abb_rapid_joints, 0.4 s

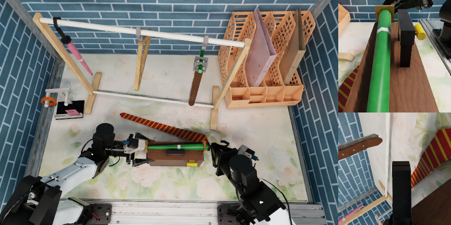R joints 33 38 25 -20 6 108, 234 -179 166, 77 35 -54, -57 0 -82, 12. L joints -22 86 27 32 66 25, 221 47 141, -2 -98 -19, -100 2 1, 68. Camera 53 -17 922, 38 0 -92, 1 -100 0
T_ROB_R: MoveAbsJ [32.8,38.2,24.8,-19.9,5.9,108.0], vmax, fine, tool0;
T_ROB_R: g_MoveTo 12.5;
T_ROB_L: MoveAbsJ [-22.1,86.5,26.6,31.8,66.4,24.7], vmax, fine, tool0;
T_ROB_L: g_MoveTo 68.2;

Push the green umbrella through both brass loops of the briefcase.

T_ROB_R: MoveAbsJ [35.3,39.7,25.8,-21.3,9.7,110.2], vmax, fine, tool0;
T_ROB_R: g_MoveTo 0.0;
T_ROB_L: MoveAbsJ [-22.2,87.1,26.9,32.5,66.5,25.0], vmax, fine, tool0;
T_ROB_L: g_MoveTo 28.0;
